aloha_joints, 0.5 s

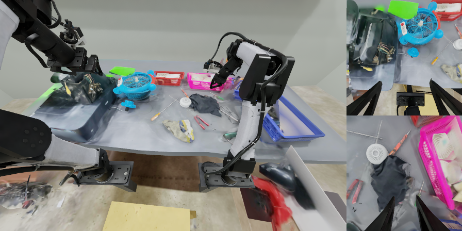R joints -6 126 119 -72 -19 -67, 475 -258 129, 23 31 -92, 88 -47 6, 39. L joints 13 78 100 -85 7 11, 276 307 307, 48 0 -88, 2 -100 1, 92. Camera -113 -16 542, 63 -1 -77, 1 -100 2
[0.231, 1.354, 1.744, -1.476, 0.117, 0.189, 1.00, -0.112, 2.197, 2.075, -1.249, -0.333, -1.171, 0.43]

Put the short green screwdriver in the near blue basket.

[0.231, 1.354, 1.744, -1.476, 0.117, 0.189, 1.00, -0.198, 2.399, 2.257, -1.281, -0.042, -0.993, 0.42]
